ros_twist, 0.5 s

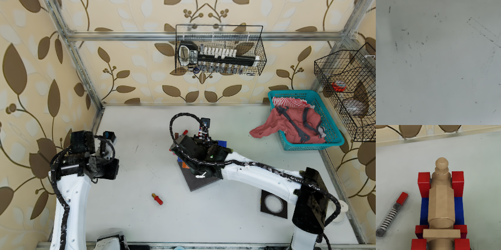R 348 16 228, 87 -9 -49, -14 -99 -7, 64. L 242 333 213, 46 -6 -89, -14 -99 -1, 18. Camera -120 54 893, 63 2 -78, 1 -100 -2

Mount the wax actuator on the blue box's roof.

right_twist: {linear: {x: -0.005, y: 0.000, z: -0.003}, angular: {x: -0.02, y: 0.01, z: 0.01}}
right_gripper: {position: 0.079}
left_twist: {linear: {x: 0.000, y: 0.000, z: 0.000}, angular: {x: 0.00, y: 0.00, z: 0.00}}
left_gripper: {position: 0.017}
